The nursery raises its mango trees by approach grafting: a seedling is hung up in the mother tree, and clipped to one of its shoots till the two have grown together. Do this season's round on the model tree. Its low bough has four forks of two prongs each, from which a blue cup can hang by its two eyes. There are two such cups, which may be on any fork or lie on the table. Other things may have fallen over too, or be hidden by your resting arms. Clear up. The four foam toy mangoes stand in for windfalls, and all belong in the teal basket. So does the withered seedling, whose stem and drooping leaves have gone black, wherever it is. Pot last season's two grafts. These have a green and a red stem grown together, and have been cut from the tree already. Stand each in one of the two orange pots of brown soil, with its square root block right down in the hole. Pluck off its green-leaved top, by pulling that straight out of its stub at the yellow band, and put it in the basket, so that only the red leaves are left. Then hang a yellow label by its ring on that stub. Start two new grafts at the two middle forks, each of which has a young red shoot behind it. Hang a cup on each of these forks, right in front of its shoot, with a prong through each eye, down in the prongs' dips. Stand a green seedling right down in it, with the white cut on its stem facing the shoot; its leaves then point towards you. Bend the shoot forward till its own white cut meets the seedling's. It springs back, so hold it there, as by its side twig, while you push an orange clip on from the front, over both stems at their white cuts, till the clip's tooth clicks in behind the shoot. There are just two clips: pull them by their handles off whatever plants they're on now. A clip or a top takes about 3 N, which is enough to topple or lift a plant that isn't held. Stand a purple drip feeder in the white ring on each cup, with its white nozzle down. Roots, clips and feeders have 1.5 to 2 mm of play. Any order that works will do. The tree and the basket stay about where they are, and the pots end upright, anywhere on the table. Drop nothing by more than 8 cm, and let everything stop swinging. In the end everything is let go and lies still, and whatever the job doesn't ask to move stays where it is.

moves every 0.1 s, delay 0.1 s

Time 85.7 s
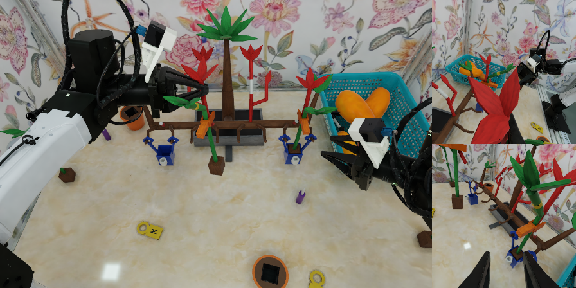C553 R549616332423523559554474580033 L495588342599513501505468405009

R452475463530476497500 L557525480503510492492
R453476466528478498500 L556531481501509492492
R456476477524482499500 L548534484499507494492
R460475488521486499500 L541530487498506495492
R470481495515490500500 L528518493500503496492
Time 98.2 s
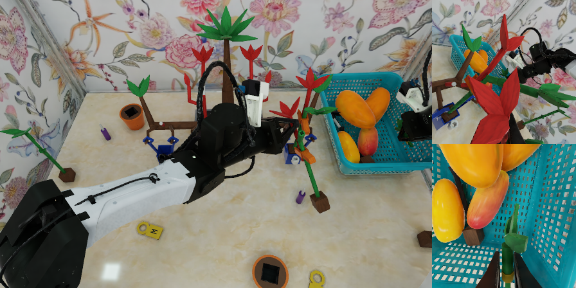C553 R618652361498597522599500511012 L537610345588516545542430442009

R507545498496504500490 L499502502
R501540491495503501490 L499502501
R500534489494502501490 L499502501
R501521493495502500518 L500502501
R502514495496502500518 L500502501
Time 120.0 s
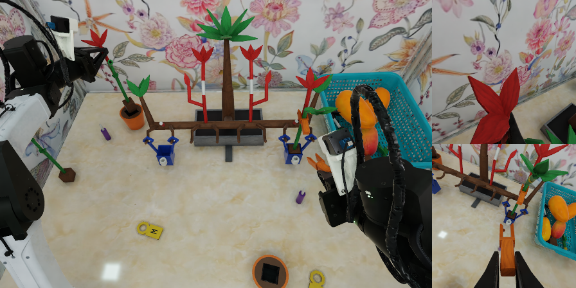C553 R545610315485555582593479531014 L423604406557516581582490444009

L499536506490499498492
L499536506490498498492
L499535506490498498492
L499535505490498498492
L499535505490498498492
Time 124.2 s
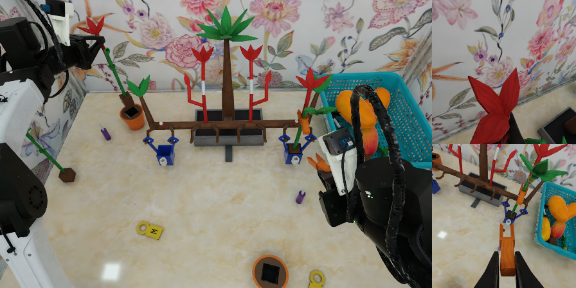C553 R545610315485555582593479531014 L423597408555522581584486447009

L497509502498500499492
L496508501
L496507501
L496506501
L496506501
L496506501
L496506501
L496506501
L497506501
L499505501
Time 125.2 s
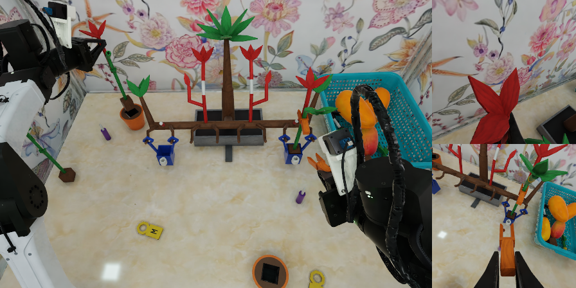C553 R545610315485555582593479531014 L423599408555523580584485447009

L500503501
L500502501
L500502501
L500502501
hold
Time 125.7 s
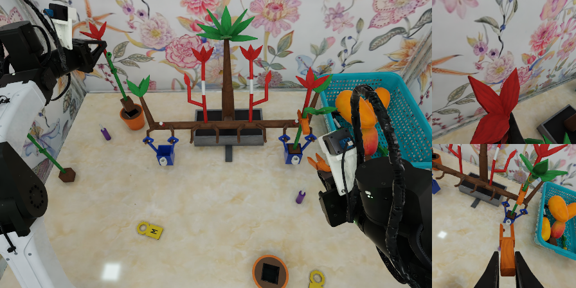C553 R545610315485555582593479531014 L423600408555523580584485447009

hold
hold
hold
hold
hold
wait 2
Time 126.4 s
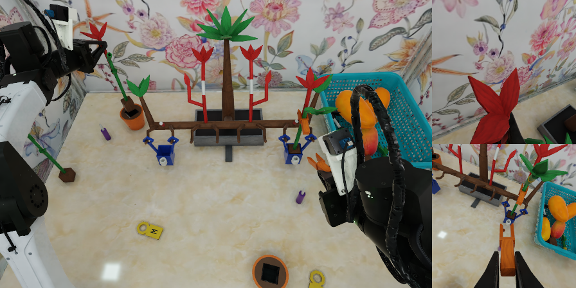C553 R545610315485555582593479531014 L423600409555523580583485447009

hold
L499489498504496500492
L498479496508492501492
L499481493508491501492
L500473490508491501492
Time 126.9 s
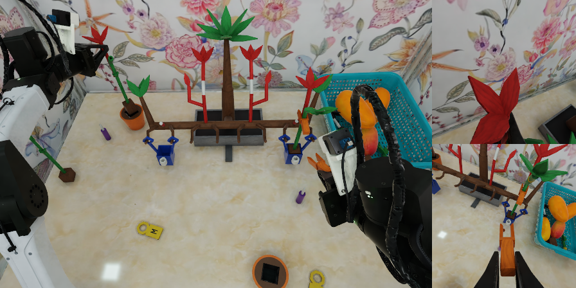C553 R545610315485555582593479531014 L422606409553523582585483450009

L502463490509494502492
L502462492509496502492
L501467494507497502492
L501473494506497502492
L500484496502497501492
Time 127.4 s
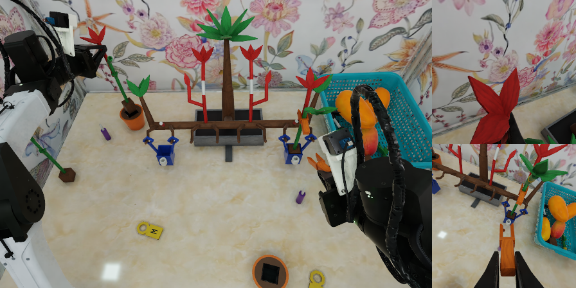C553 R545610315485555582593479531014 L422602408550520584586485452009

L499493498500498501492
L499492497
L499491497
L499491498
L499491498
L499491498
L499491498
L499491498
L499491498
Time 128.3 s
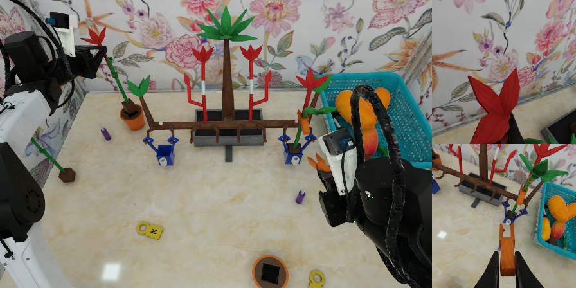C553 R545610315485555582593479531014 L422603408550521584586485452009

L499490498
L500490498
L500490498
L499489498
L500489498
L500487495
L500485493502497502492
L499496497500498501492
L498507501498498500492
L499506501
L499507502498498500492
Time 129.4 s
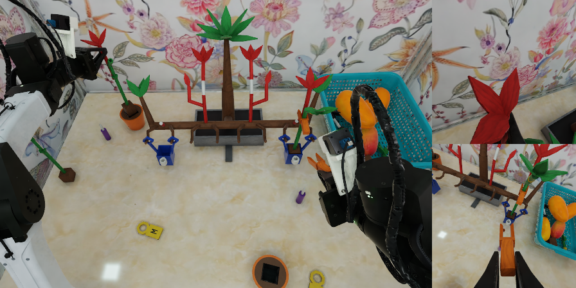C553 R545610315485555582593479531014 L421604408549522584587484453009

L498508503499498501492
L498506504
L499507505502498502492
L500508505504498502492
L501511504504499503492
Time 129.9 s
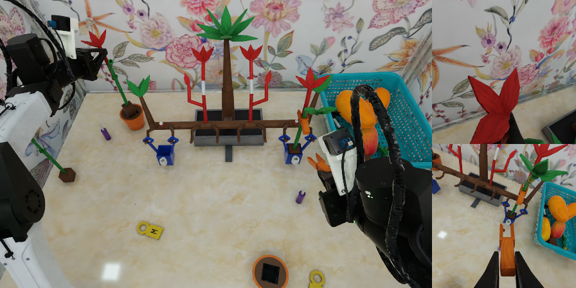C553 R545610315485555582593479531014 L421606408549522585587484454009

L501513503503499503492
L501516503502499503492
L502520503501499502492
L502516503
L502511503
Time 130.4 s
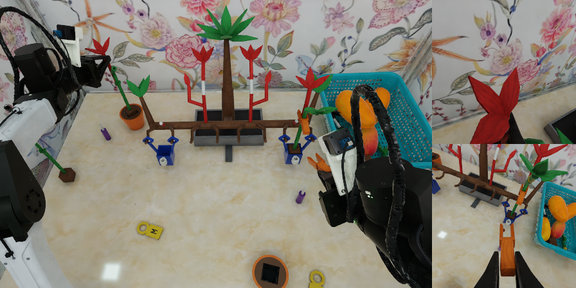C553 R545610315485555582593479531014 L422612408549522584587484453009

L501504503
L501502503
L501500502500499501492
L501497501500500500492
L501497501
L500497501
L501497501
L501497501
L501497501
L501497501
L501497501
L501497501
L500497501
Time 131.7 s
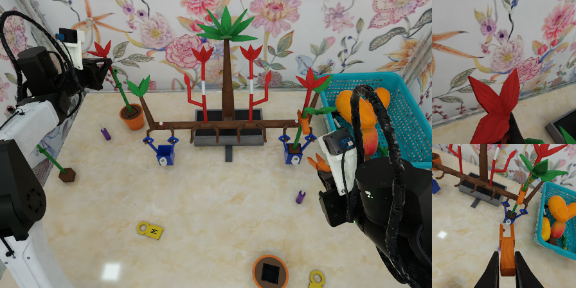C553 R545610315485555582593479531014 L422613408549522585587484454009

L500496501
L500497501
L500498501
hold
L500498501500500501518
L501498501500500501518
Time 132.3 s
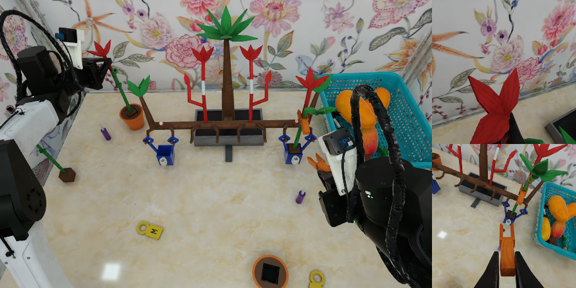C553 R545610315485555582593479531014 L422612408549522585587484454011

L500498501500500501515
L501502500
L501503500
L500503500
L496497487501500501500
L491491475502501502500
L481487466503495503536
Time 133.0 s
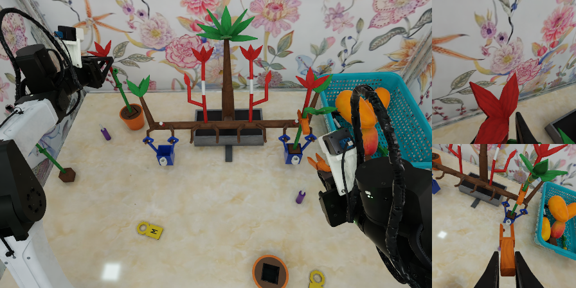C553 R545610315485555582593479531014 L422613407549523584587483454025

L472476462506490505536
L484475452508482505519
L500482445508477505500
L518497437508477503500
L529502437510478502500
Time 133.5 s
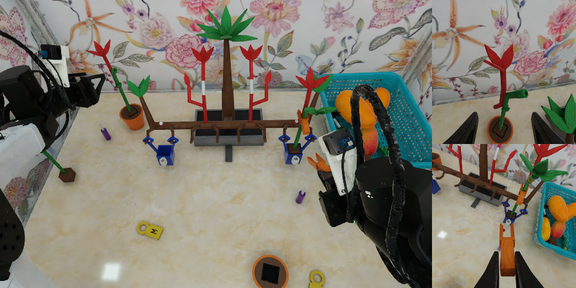C553 R545610315485555582593479531014 L419613387532524592595487470061

L529509437511479501500
L525512438513479500500
L523514440513481499500
L523516441514482498500
L524526448510485498500
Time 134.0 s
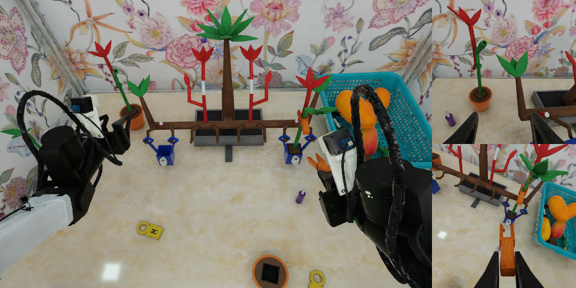C553 R545610315485555582593479531014 L437626360518519596598490483061

L525536453506486498500
L525548467500488501500
L526558478495490504500
L519555497493490507500
L513545508495490509500
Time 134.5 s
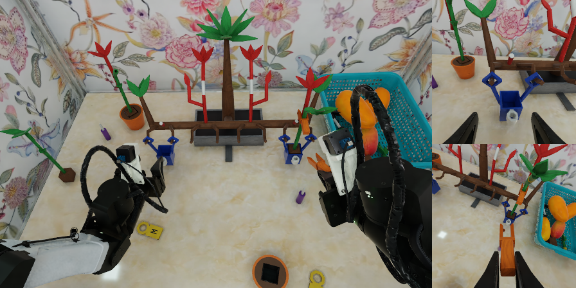C553 R545610315485555582593479531014 L455651347514529595599495487061

L503524514500490506500
L499510517503491504500
L495499509504494502500
L494496503503496501500
L494496499502497501500
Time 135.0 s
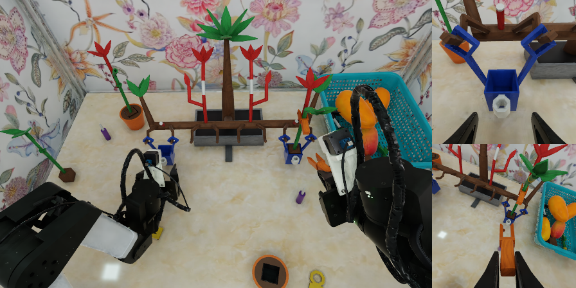C553 R545610315485555582593479531014 L457660352506532595600500494061

L495497499502497501500
L495498498501498500500
L496500497
L496500497
L496500497
L496501497
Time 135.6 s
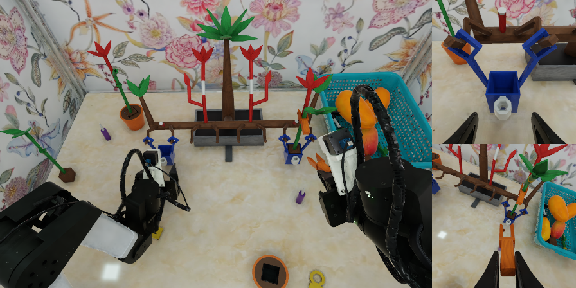C553 R545610315485555582593479531014 L457659352505532595600500494061

L496501497
L496501497
L496501496
L496501497
L496502496
L496502496
L496502496
L496502496
L496502496
L496503496
L496503496
L496503496
L496505504499500501500
L496508511
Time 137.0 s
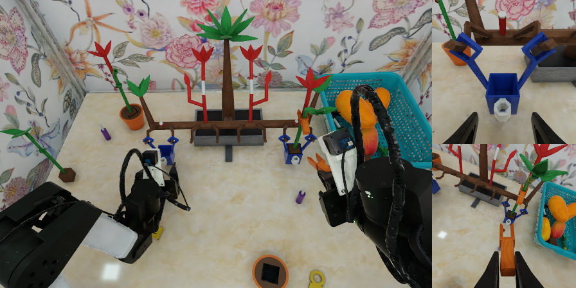C553 R545610315485555582593479531014 L457659352505531595600500494061

L497509519
L497507524
L497508521499501501500
L497511517498500502500
L498510509498501502500
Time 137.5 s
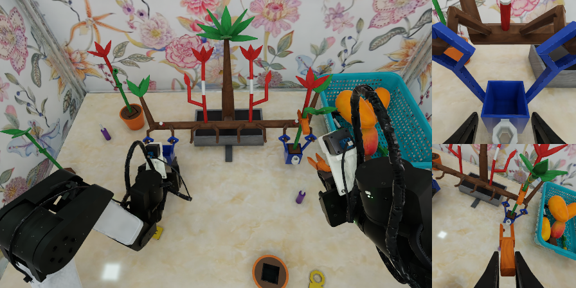C553 R545610315485555582593479531014 L456662360504532595600500496061

L499508504498501502500
L498505500
L498503500
L499499500500501500500
L500496500502501499500
L500496500
L500496500
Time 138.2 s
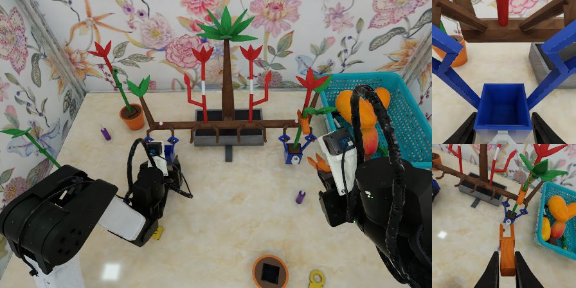C553 R545610315485555582593479531014 L457663361504532595600500495061

L499498500
hold
hold
hold
hold
hold
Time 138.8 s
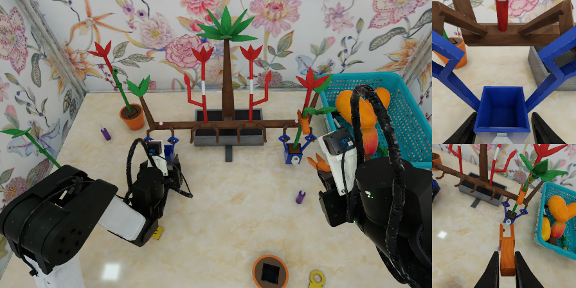C553 R545610315485555582593479531014 L457663361505531595600499495061

hold
L499501499
L499502498
L499502498
L499502498499500501494
L499502498499499501494
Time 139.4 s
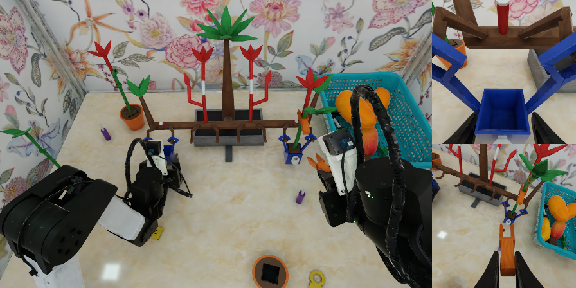C553 R545610315485555582593479531014 L457662362505530595600499495059

L499502498499500501488
L499502498499500501488
L500502498499500501488
L499502498499500501488
L499502498499500501488
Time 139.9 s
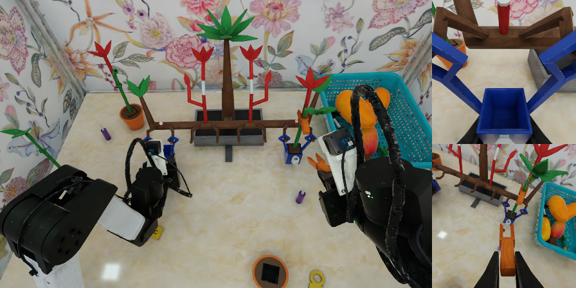C553 R545610315485555582593479531014 L457662362505530595600499495042

L500502498499500501488
L500502498499500501494
L500502498499500501494
L496496493499498500494
L493490488498496500504
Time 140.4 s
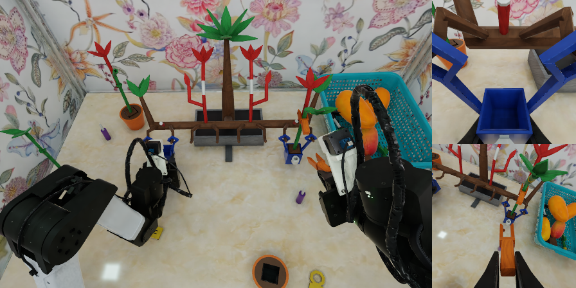C553 R545610315485555582593479531014 L457662362505530595600499495042

L493488479499496500500
L494486474500496500500
L490487472501493499500
L487488472502490498500
L502494477501489500500
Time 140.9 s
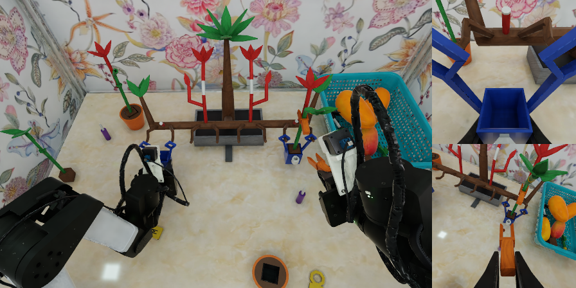C553 R545610315485555582593479531014 L455660353504533594600500496042

L521499482500491501500
L548498489500495502500
L562496496501498501500
L559494507502497500500
L549495512502497500500
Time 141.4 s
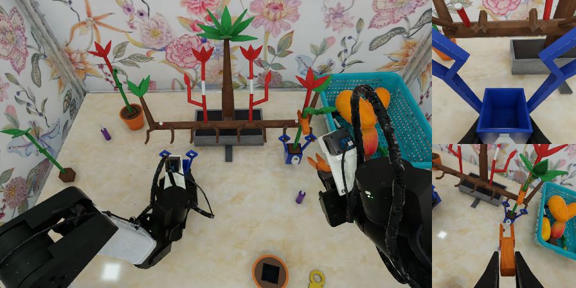C553 R545610315485555582593479531014 L477660347507532594600501493042

L528496514501495500500
L515496514501494500500
L504496508501494500500
L500497504501495500500
L497497501501495500500
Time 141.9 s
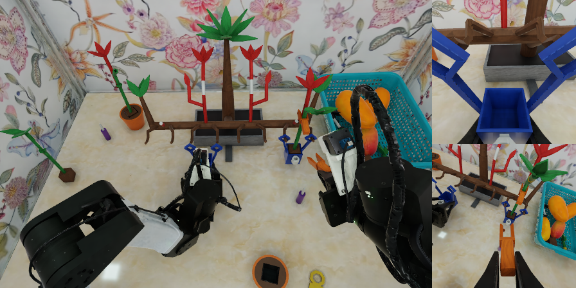C553 R545610315485555582593479531014 L486659351506532595600501494042

L497496501501496500500
L499494502502497499500
L502493502502499498500
L501493502502499498500
L502493502502499498500
L502493502502499498500
L503493501502499498500
L503493501502499498500
L502493501502499498500
L502493502502499498500
L502493502502499498500
L502493502502499498500
L502493502502499498500
L503493501502499498500
L503493501502499498500
L503493501502499498500
L502493502502499498500
L499491506504495499500
L496489510505491499500
L497489513506489499500
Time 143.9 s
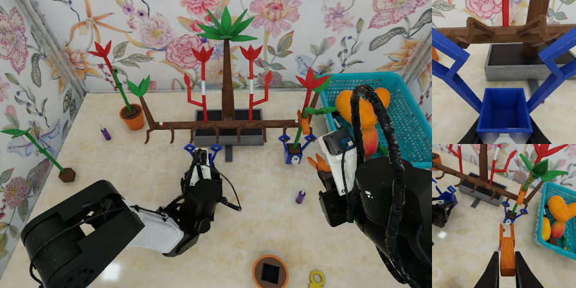C553 R545610315485555582593479531014 L486659352504531595600502496042

L497490513506489500500
L506488513506495497500
L515485514507500495500
L506497514504504497500
L495509513502507499500
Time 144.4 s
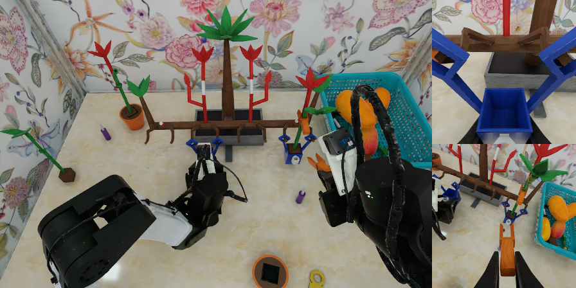C553 R545610315485555582593479531014 L487659356499528596600501501042

L496503517503506498500
L500498518503504498500
L505498511503503499500
L505499507
L503498504
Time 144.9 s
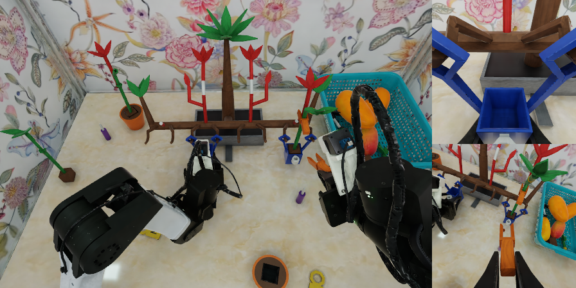C553 R545610315485555582593479531014 L487662361504527596600499496042

L502496503
L502494503
L501494503
L500497501501500500500
L500499500500500501500
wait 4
L500499500500500500517
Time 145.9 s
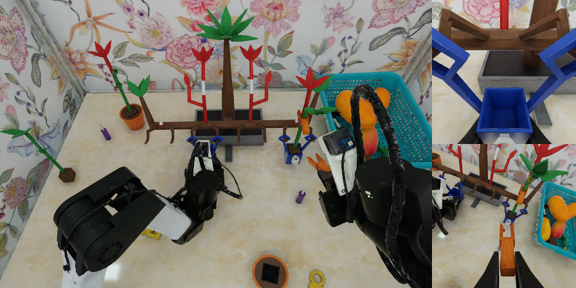C553 R545610315485555582593479531014 L487662361505527596600499495042

L500499500500500500517
L500499500500500500511
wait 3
L496495488499498500500
L493492476499496500500
L497491464498500500494
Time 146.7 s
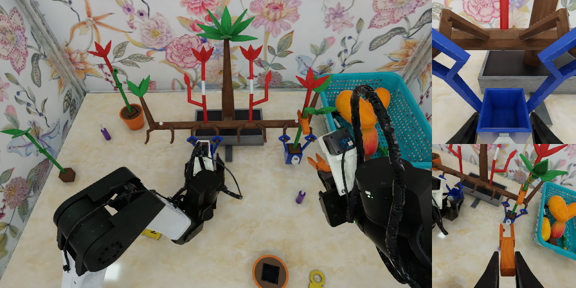C553 R545610315485555582593479531014 L486662359504527596600500496057

L506490458498506500494
L497490456497513499488
L483489456496518499488
L460488463497517498488
L446484474498514496488
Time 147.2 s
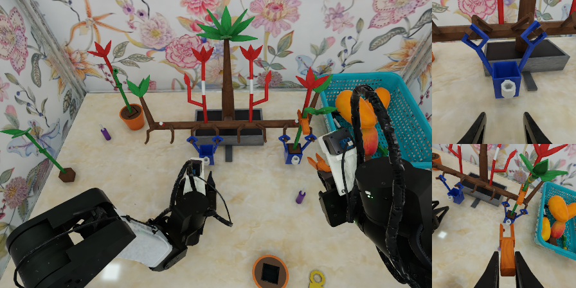C553 R545610315485555582593479531014 L482659343516531594599500483041

L438486484500509496489
L438488488501507496493
L441490490503505497500
L442490491503504498500
L443489492505502499500
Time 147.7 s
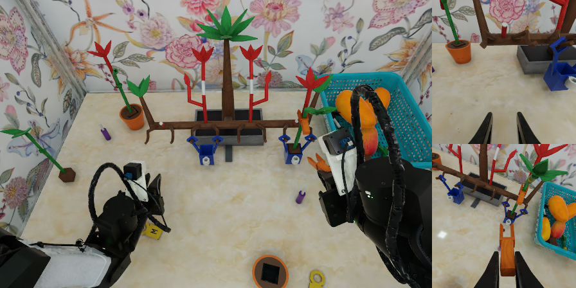C553 R545610315485555582593479531014 L447653340515529594599495486028

L443488494505501499500
L443486496506501501500
L442482499507501502500
L442483499506501503500
L442484501505501503500
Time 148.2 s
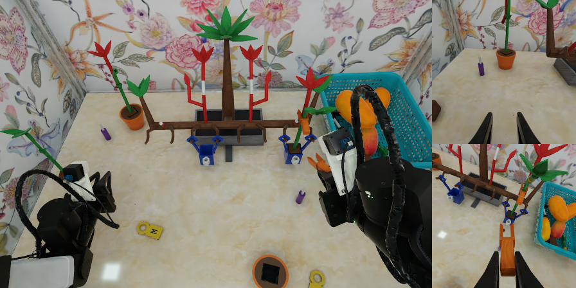C553 R545610315485555582593479531014 L415648340502523597600496499028

L441488502503501503500
L440495501501500501500
L448497503501501501500
L456497506501502501500
L472495508502504502500
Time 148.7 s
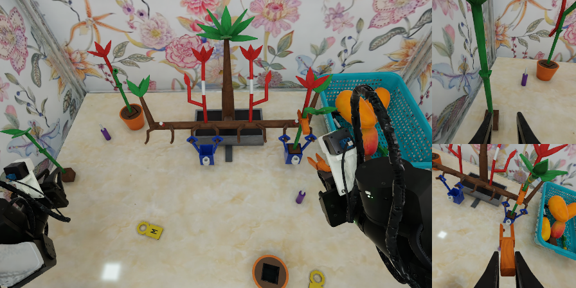C553 R545610315485555582593479531014 L388644341491519598600498509028

L483492509503504503500
L495495506502504502500
L500497504501504502500
L502498502501503501500
L501499502
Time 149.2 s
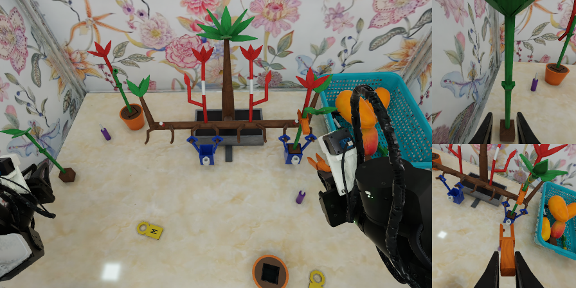C553 R545610315485555582593479531014 L381642344493516598600501507028

L502502501500502499500
L503504500
L503503500
L503503500
L503503499
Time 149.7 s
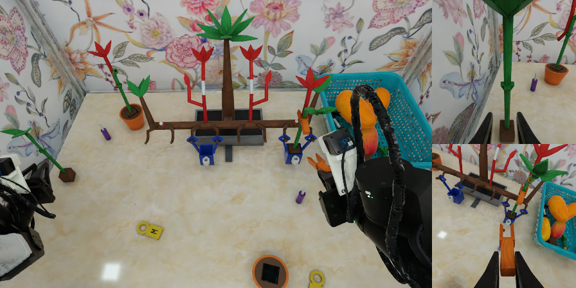C553 R545610315485555582593479531014 L382642344493516598600501507028

L503503499
L503503499
L503503499
L502503499
L502503499
L502504499
L502503499
L502503499
L502503499
L502503499
L499507507498499496500
L496510515497497495500
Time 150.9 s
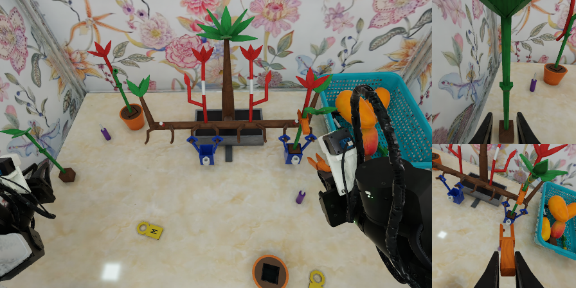C553 R545610315485555582593479531014 L382642344494516598600501506028

L494506523498497497500
L493499528501497499500
L494498525501498500500
L495500522
L496499514
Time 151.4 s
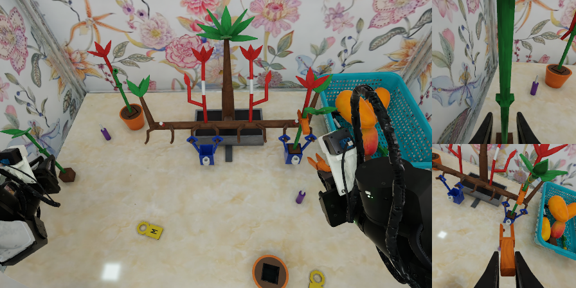C553 R545610315485555582593479531014 L382645353495518598600499505028

L496498508
L496497504
L496497503
L498498502501499500500
L499498501500500500500
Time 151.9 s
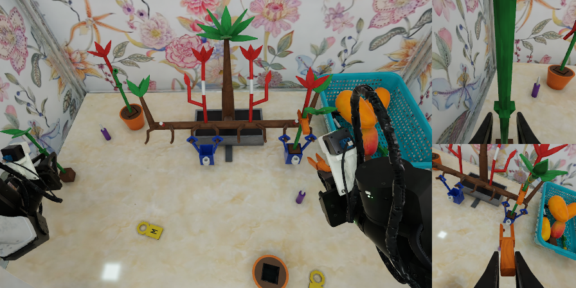C553 R545610315485555582593479531014 L382645354495518598600500506028

L499498501
L498499501
L499499501
hold
L500499502
L499499502
L499499501
L499499501
L499499502
L499499502
L499499501
L499499501
L499499502
R485493511507498509490 L500499502500500500472
R471486522513496518490 L500499502500500500472
R460498530516494523490 L499499501500500500489
R454510534516493524490 L499499501500500500492
R452522535515491523490 L499499501500500500492
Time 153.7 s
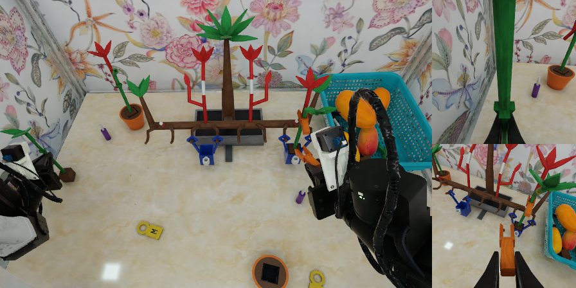C553 R539613320477545586594487532014 L382645354494518598600500506008

R451523535516491524490 L500499502500500500492
R455521536517492524490 L500499502
R459519538518493525490 L500499502
R466518545518497523490 L499491501497498498492
R472516551518501522490 L498484501494497496492
